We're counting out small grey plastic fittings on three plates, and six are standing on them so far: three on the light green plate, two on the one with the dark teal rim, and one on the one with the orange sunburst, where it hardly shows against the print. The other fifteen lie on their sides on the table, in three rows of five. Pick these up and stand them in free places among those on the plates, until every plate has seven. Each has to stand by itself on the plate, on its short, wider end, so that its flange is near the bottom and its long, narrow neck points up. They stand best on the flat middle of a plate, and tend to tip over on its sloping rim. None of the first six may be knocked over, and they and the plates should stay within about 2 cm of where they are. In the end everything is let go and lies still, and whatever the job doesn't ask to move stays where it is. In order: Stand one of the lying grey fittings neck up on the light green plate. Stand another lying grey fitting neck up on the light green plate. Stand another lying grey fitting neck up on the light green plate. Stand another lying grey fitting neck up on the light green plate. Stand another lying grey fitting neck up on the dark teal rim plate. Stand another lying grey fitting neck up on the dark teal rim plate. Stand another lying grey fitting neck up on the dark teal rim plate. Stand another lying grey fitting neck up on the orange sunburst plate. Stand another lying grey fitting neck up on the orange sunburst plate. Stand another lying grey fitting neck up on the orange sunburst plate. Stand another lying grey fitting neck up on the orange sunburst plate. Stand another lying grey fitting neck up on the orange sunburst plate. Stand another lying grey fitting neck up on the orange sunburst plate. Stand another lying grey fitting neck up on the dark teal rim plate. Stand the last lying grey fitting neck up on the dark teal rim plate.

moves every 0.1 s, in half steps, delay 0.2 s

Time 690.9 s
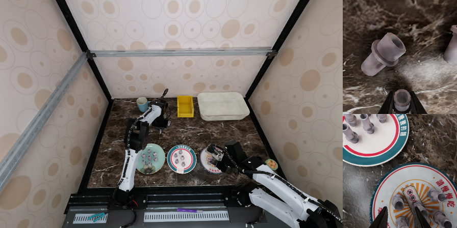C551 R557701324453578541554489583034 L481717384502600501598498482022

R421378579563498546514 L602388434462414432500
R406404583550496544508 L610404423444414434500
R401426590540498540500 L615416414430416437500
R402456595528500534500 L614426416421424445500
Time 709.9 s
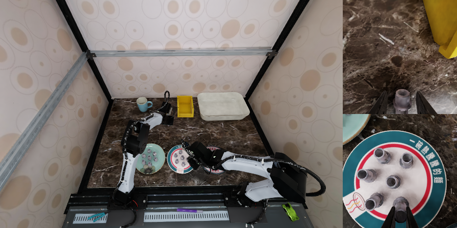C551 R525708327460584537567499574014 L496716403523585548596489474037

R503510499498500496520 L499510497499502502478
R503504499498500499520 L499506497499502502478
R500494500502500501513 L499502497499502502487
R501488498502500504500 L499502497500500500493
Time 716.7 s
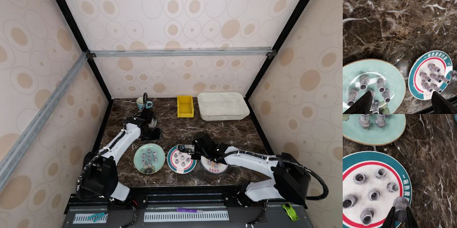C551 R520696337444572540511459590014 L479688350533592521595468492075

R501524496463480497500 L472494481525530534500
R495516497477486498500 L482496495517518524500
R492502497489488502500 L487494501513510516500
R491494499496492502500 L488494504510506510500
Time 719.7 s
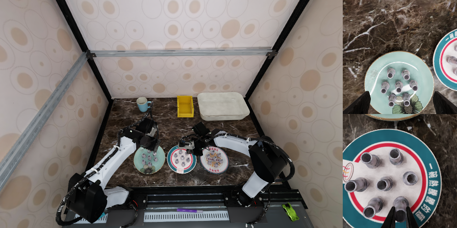C551 R524708337448585500495497600014 L471685342514592536593500463079

R501504498498502499520
R500496500502502501513
R500488500503502502500
R500480500505500503500
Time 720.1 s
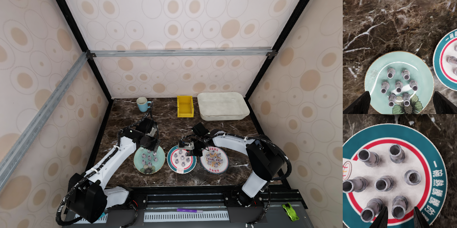C551 R524710337449586498495500600033 L471685342514592536593500463079

R500472500508500506500
R508452498511508505500
R518434498513514506500
R557422496506548499500
R596428491494580488500
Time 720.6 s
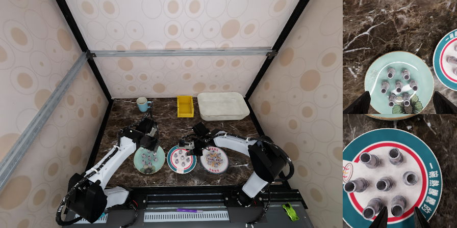C551 R524708337448585499496498600034 L471685342514592536593500463079

R629440492483610483540
R643450494476624481540
R647468495474628482527
R645482494475626483507
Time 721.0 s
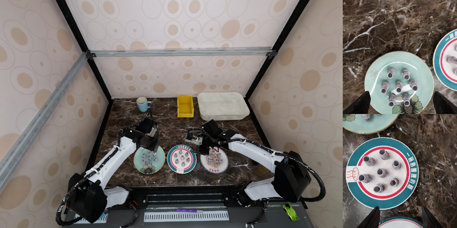C551 R534691338450584520531496595063 L471685342514592536593500463079

R625492495478612482500
R607494496483598486500
R576494499489574488500
R550488505495554489500
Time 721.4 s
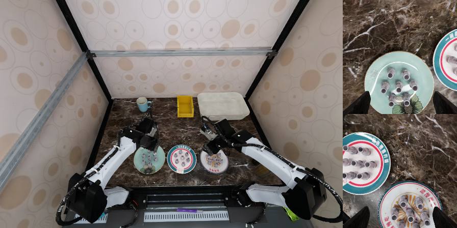C551 R552686338470589533577502564079 L471685342514592536593500463079

R530484506500534493500
R520488506505520493500
R517496504503512492500
R513498502503508492500
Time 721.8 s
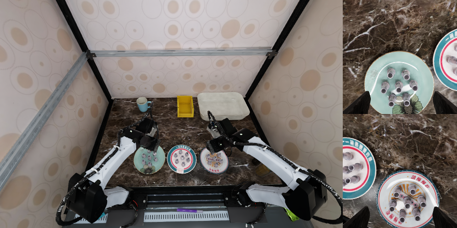C551 R558685338481592534590502543079 L471685342514592536593500463079

R512498504503506495500
R512498504503504495500
R509496504503504495500
R506496502
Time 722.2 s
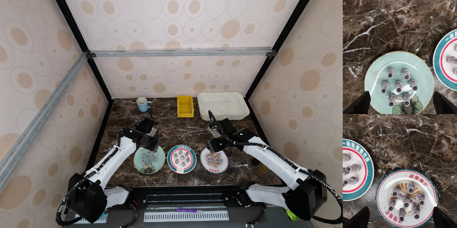C551 R559685338483592535592501540079 L471685342514592536593500463079

R504496501
hold
hold
R497496501
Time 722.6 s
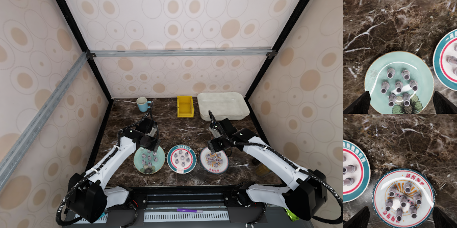C551 R560685339486592536592499538079 L471685342514592536593500463079

R497496501
hold
hold
hold
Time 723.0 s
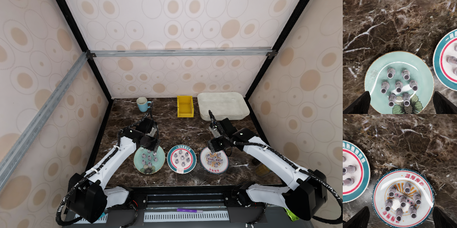C551 R560685339486592536593499538079 L471685342514592536593500463079

hold
hold
hold
hold
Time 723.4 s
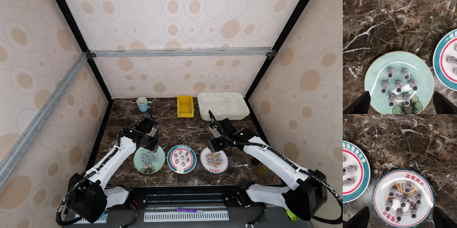C551 R560685339486592536593499538079 L471685342514592536593500463079

hold
hold
hold
hold
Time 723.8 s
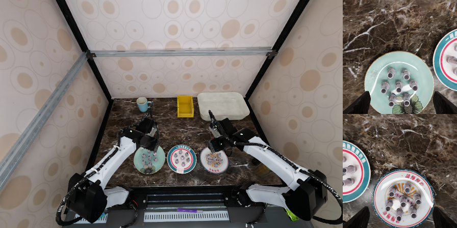C551 R560685339486592537592499538079 L471685342514592536593500463079

done
